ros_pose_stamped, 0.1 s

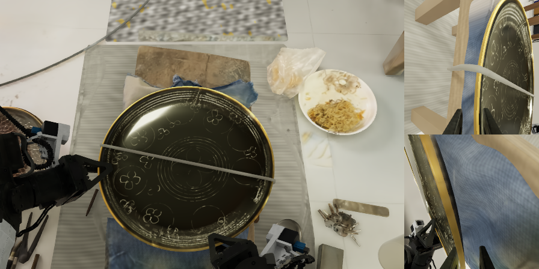R 197 -60 306, 68 44 -59, -54 -24 -81, 22. L 339 153 295, 48 -68 -55, 5 -61 79, 21. Camera 78 -36 942, 46 0 -89, -1 -100 0
right_pose: {position: {x: 0.1967, y: -0.0604, z: 0.3063}, orientation: {x: -0.762, y: 0.461, z: -0.197, w: 0.410}}
right_gripper: {position: 0.0220}
left_pose: {position: {x: 0.3390, y: 0.1533, z: 0.2946}, orientation: {x: 0.871, y: 0.130, z: 0.212, w: 0.423}}
left_gripper: {position: 0.0215}

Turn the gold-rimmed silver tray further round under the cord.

right_pose: {position: {x: 0.1968, y: -0.0513, z: 0.3090}, orientation: {x: -0.725, y: 0.495, z: -0.215, w: 0.427}}
right_gripper: {position: 0.0138}
left_pose: {position: {x: 0.3423, y: 0.1522, z: 0.3026}, orientation: {x: 0.860, y: 0.126, z: 0.172, w: 0.463}}
left_gripper: {position: 0.0137}
